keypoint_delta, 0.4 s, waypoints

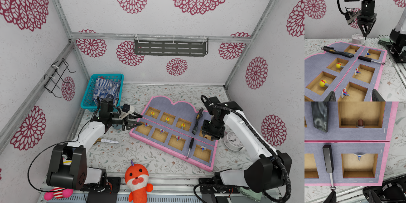R 304 709 350, -1 100 0, 91 1 -42, 40. L -55 646 407, 99 13 3, 3 -1 -100, 44. Camera 876, 1 77 64, 100 -1 0

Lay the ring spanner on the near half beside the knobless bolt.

done
